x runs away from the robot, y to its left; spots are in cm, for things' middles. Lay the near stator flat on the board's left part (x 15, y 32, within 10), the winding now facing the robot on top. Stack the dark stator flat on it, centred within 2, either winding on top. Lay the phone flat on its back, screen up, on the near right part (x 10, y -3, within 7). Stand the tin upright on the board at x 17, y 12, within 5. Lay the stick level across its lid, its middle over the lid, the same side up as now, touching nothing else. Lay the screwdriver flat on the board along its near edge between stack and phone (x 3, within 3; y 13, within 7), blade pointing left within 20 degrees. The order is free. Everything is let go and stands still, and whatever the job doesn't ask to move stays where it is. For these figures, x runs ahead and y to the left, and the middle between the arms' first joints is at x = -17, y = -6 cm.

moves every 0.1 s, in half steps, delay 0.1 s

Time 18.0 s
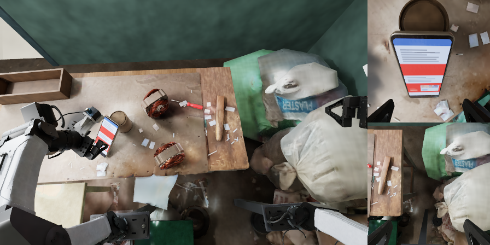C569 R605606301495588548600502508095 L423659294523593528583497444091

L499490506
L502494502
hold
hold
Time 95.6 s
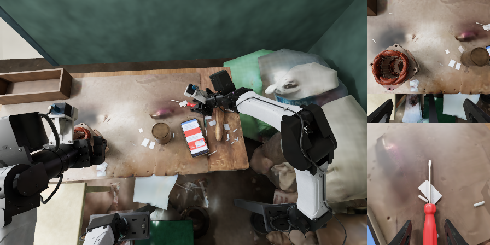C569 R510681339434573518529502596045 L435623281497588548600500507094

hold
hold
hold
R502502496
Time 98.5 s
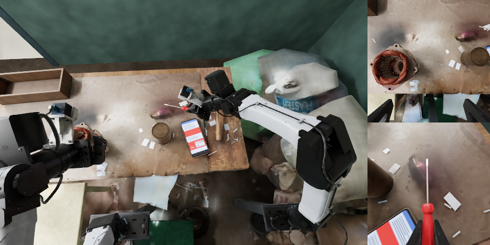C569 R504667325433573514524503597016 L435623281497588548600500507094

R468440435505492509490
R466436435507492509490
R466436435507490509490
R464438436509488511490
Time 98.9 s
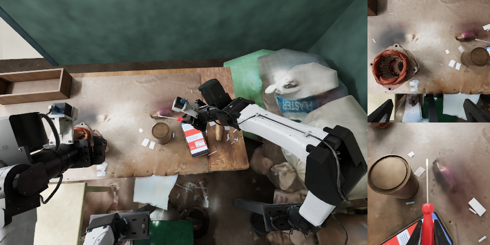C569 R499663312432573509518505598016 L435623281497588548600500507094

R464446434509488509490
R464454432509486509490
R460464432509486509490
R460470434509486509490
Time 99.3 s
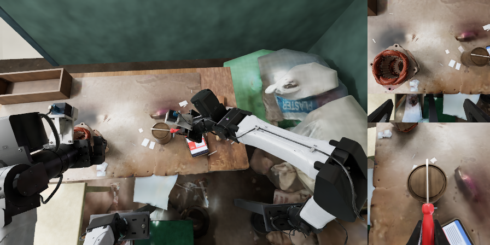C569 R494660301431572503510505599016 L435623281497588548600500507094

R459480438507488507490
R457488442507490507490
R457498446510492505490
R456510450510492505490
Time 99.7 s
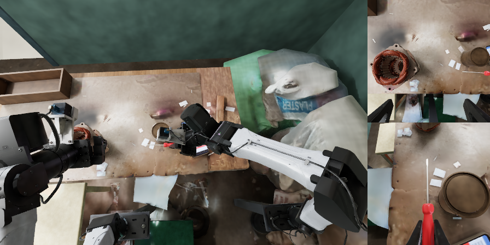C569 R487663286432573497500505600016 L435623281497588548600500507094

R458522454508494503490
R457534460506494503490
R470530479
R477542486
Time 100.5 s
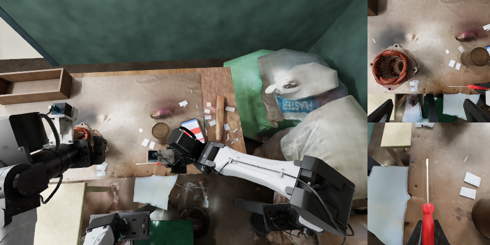C569 R480674274434575494494503600016 L435623281497588548600500507094

R487520507504502504490
R487522507504502504490
R489524505
R490522503
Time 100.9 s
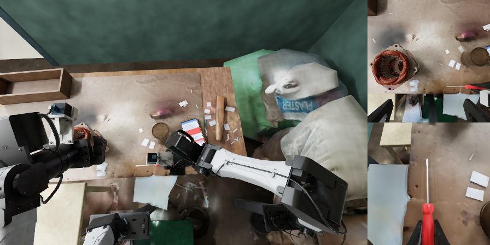C569 R480677274434575494495503600016 L435623281497588548600500507094

R490520503504500504490
R490518503504500504490
R490518503504500504490
R490512503
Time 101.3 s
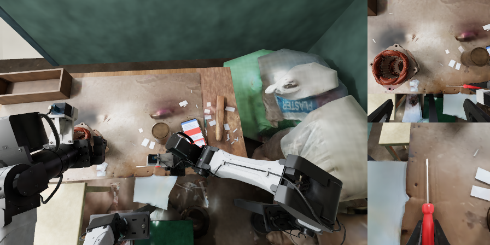C569 R480680273434575494494503600016 L435623281497588548600500507094

R492506503
R491502505
R491502505
R491502505
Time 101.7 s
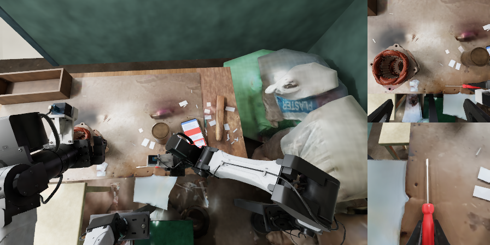C569 R479681273433574494494503600016 L435623281497588548600500507094

R493502505
R494502503
R496502504
hold
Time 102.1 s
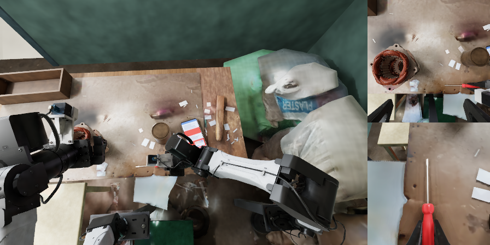C569 R479681274433574495494502600016 L435623281497588548600500507094

hold
hold
hold
R500498500500500500524
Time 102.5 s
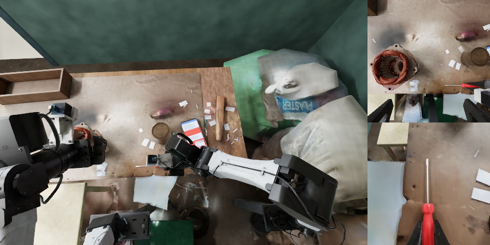C569 R478681274433574495495501600016 L435623281497588548600500507094

R500498500500500500524
R500498500500500500518
hold
hold
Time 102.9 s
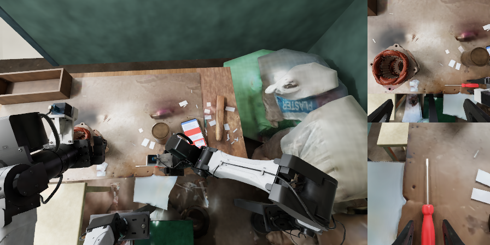C569 R478681274432574495495501600039 L435623281497588548600500507094

hold
R502482500
R504466500
R508438501
R510410503502502502500
R518392518502514504500
R529390531502526504500
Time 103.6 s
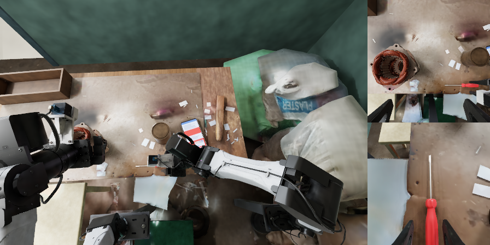C569 R480676273434575495495502600039 L435623281497588548600500507094

R544424542498538500500
R560462548496548496500
R573494555493554491506
R575502555493558491506
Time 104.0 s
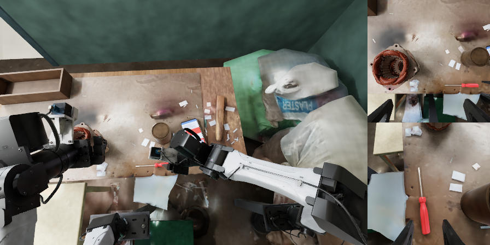C569 R486668278435575507514503599042 L435623281497588548600500507094

R567492558494558495505
R565480560498558500500
R562474564500558500500
R562476564500558500500
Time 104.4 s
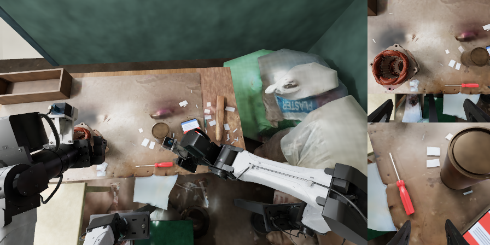C569 R495670283441579519536505593047 L435623281497588548600500507094

R565478562500558500500
R569484558498560498500
R573488557496560498506
R573488557496560496506
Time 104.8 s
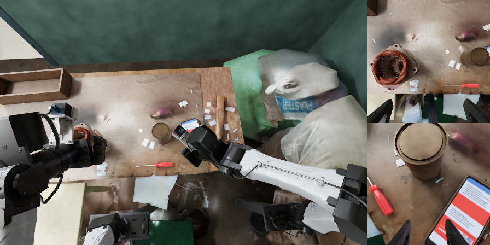C569 R504669292451580534562505578049 L435623281497588548600500507094

R577488555496560496505
R578488553498560496500
R578484553498558496500
R578484553498558496500
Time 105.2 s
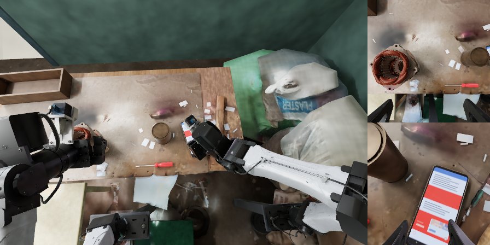C569 R512670298462582543579505561054 L435623281497588548600500507094

R579482553498560496500
R575478555500560496500
R571476557500560496500
R571478557501558494500
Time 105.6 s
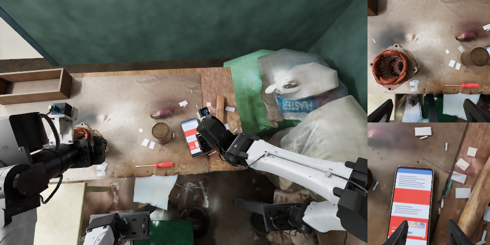C569 R523670306478584549594504535054 L435623281497588548600500507094

R572488553499556492500
R568498542497550492500
R563504532495544489500
R548502520497532492500
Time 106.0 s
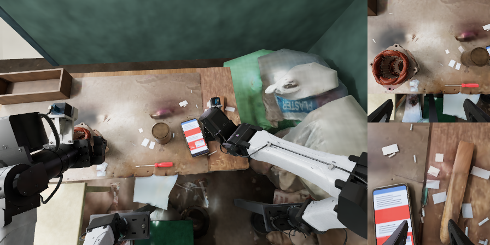C569 R530669313491585552599503511054 L435623281497588548600500507094

R540498520499526492500
R538496520501524492500
R538496522501522492500
R538494522501522492500
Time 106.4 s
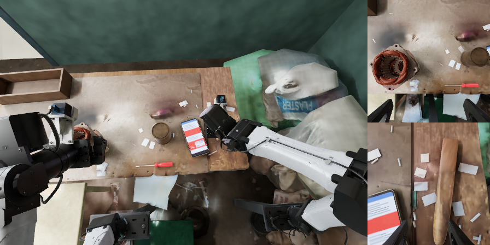C569 R533670314497586551600502501054 L435623281497588548600500507094

R536494521501520492500
R534494521501520492500
R534496519501520492500
R531496515501516492500
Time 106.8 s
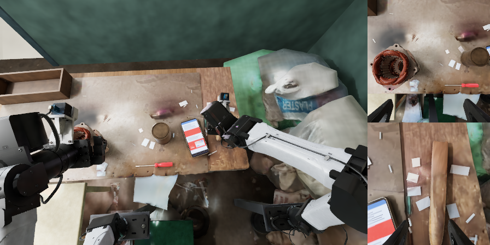C569 R536670317502586551600502494054 L435623281497588548600500507094

R525496510501512492500
R521494510501508494500
R519494510501506494500
R519494510501506494500
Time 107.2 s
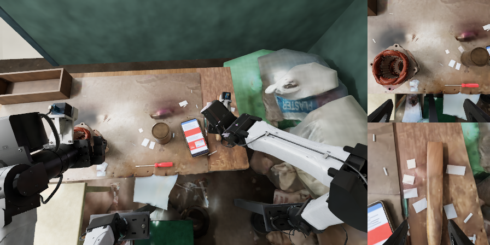C569 R537670317503586551600501492054 L435623281497588548600500507094

R519494510501506494500
R515494507503504494500
R512498503
R506500501
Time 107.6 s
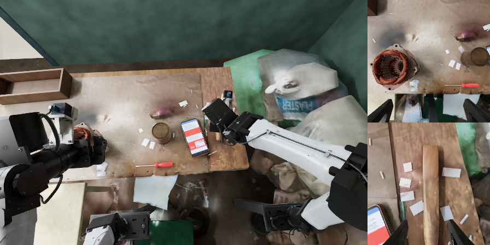C569 R539669318506586551599499490054 L435623281497588548600500507094

hold
hold
hold
hold
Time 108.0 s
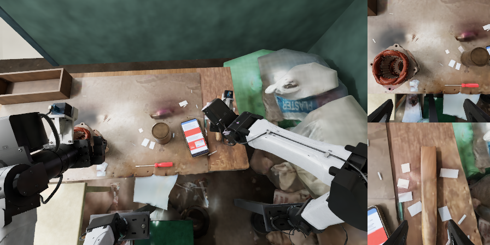C569 R539669318507586551599498489054 L435623281497588548600500507094

R501514508
R504526518
R505540529
R503544532
R497540530
R492530523500494504500
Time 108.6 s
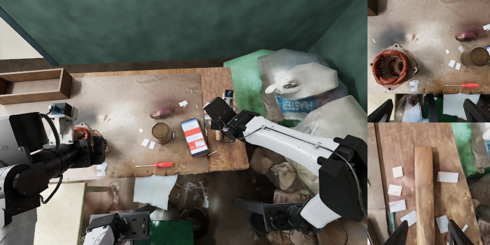C569 R542676322510586550599496487054 L435623281497588548600500507094

R490524519502494504500
R489520515501494506500
R487518515501494506500
R489518511499494506500
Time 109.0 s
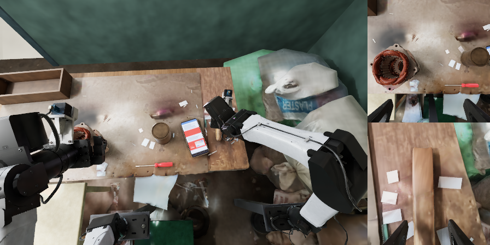C569 R542678325509585551599497488054 L435623281497588548600500507094

R489518507498494504500
R489518507498494504500
R489516507499496506500
R487512509499496506500
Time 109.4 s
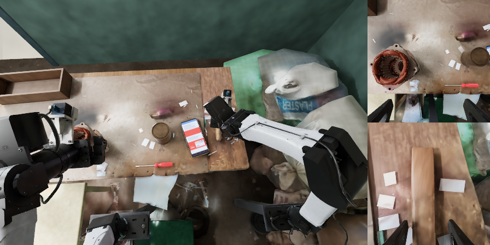C569 R542681326510586551599496488054 L435623281497588548600500507094

R487508507499496506500
R488506505499496506500
R488504503499496506500
R488502503499496506500
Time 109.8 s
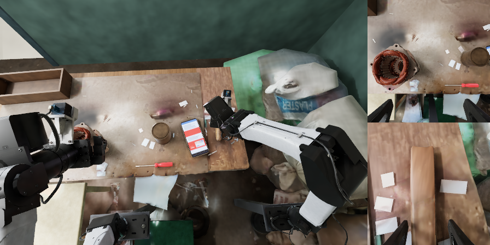C569 R542682327510585551599496488054 L435623281497588548600500507094

R488502503499496506500
R488502503499496506500
R490502503500496504500
R494502501
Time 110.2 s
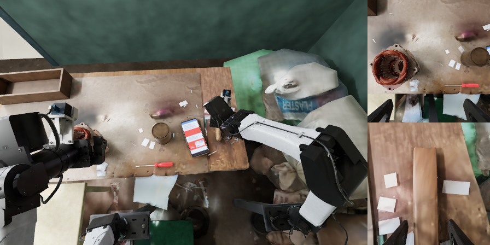C569 R541682327508586551599498489054 L435623281497588548600500507094

R496502500
hold
hold
hold
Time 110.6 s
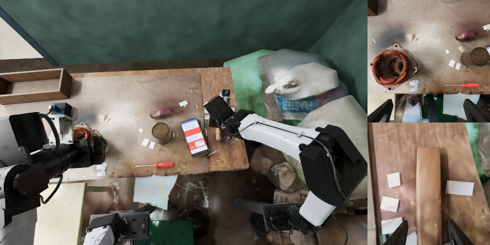C569 R540682327506586551599499490054 L435623281497588548600500507094

hold
R502500500500500500491
R502500500500500500491
R502500500500500500482
R502500498500500500482
R500500498500500500482
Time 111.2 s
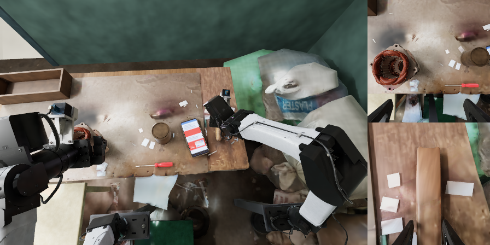C569 R540682327506586551599499490036 L435623281497588548600500507094

R500500498500500500482
R500500498500500500491
R500500498500500500491
R498484498500500500491
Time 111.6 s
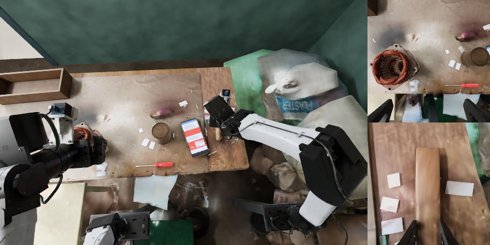C569 R540682327506586551599499490031 L435623281497588548600500507094

R496468498
R494440495
R490414495
R474392494502496502490
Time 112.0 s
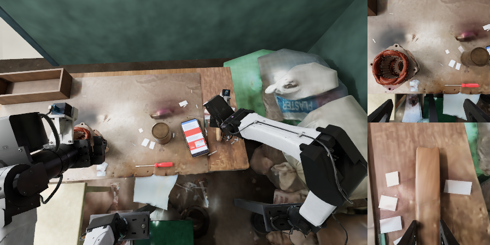C569 R541681326508587549599497490031 L435623281497588548600500507094

R464378495506492505490
R445388483504482504490
R436406470502476502490
R429424463500468500490
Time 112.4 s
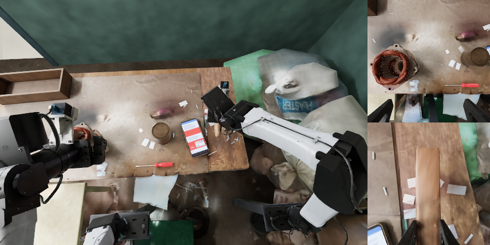C569 R534667326504586551600498496031 L435623281497588548600500507094

R425432461500466500490
R423432465502464502490
R419432469504464502490
R419436469504464502490
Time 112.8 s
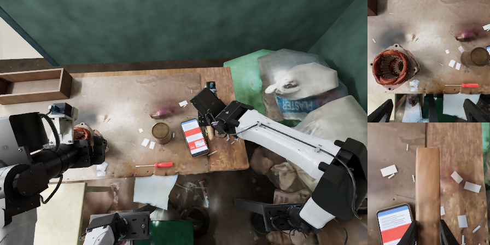C569 R523661321495586550599498513031 L435623281497588548600500507094

R417442466502464502490
R417454466500464500490
R415468464498466498490
R415484462498470498490
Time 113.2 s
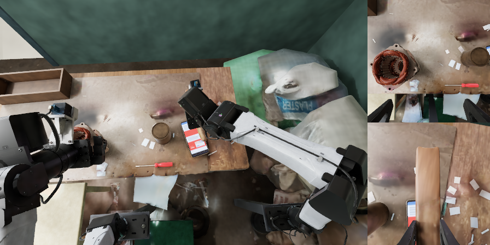C569 R511653318486585550596500528031 L435623281497588548600500507094

R415492460498474498490
R415494460498476498490
R415492462498478498490
R415490464500478500490
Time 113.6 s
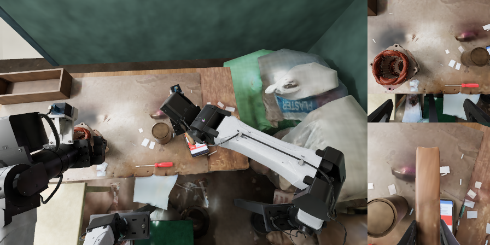C569 R496653313479586547591499542031 L435623281497588548600500507094

R417492462500480500490
R444492471498484498490
R450498473498486498490
R456502476498488498490
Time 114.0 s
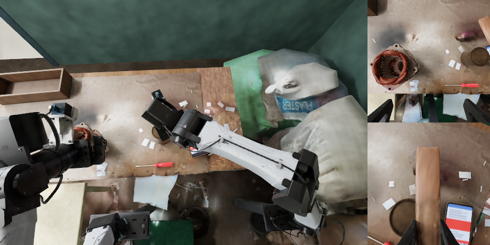C569 R485653309476586545587499549031 L435623281497588548600500507094

R454502478500488500490
R462500476500490500490
R476508480500492500490
R485510487
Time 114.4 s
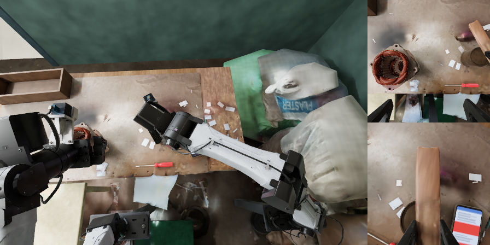C569 R480655307475586544585499553031 L435623281497588548600500507094

R489514493
R489518493
R487518493
R485516493
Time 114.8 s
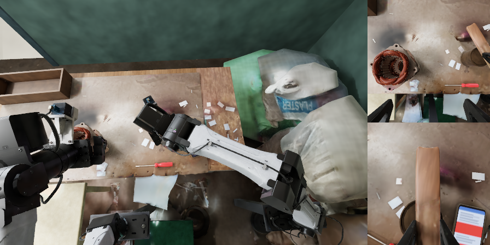C569 R480657306475587543585498553031 L435623281497588548600500507094

R485518493
R487520491
R487516491
R487510491
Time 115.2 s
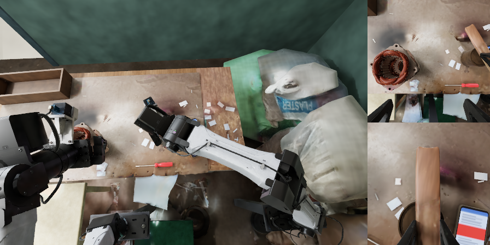C569 R480659307475586543585498553031 L435623281497588548600500507094

R487504491
R487504491
R489504491
R489504491
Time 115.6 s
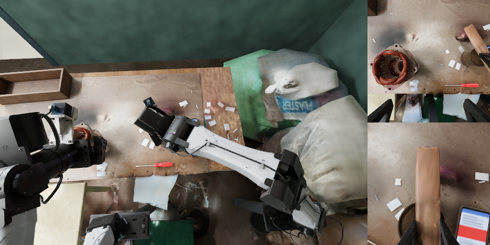C569 R480660307474586544585499553031 L435623281497588548600500507094

R491504491
R494504495
hold
hold
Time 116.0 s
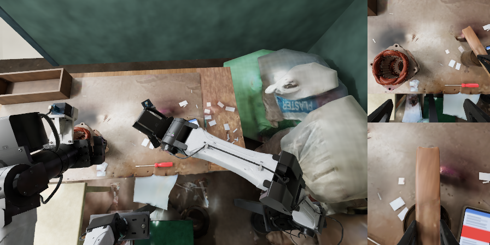C569 R478660305473586543584499554031 L435623281497588548600500507094

hold
hold
R502500502500500500536
R502500500500500500536
R502500500500500500522
